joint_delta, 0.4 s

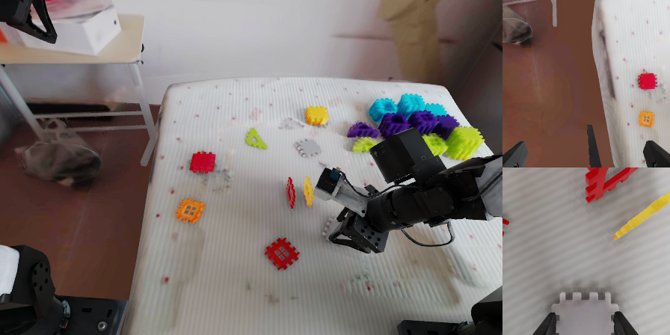R joints 29 76 23 -14 -16 -31, 195 -148 14, 21 43 -88, 90 -44 0, 47. L joints 13 77 99 -84 7 12, 276 350 321, 47 -2 -88, -3 -100 1, 94. Camera -99 22 501, 67 1 -75, 5 -100 3

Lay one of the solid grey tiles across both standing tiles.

R337460583312444303456 L500500500500500500501
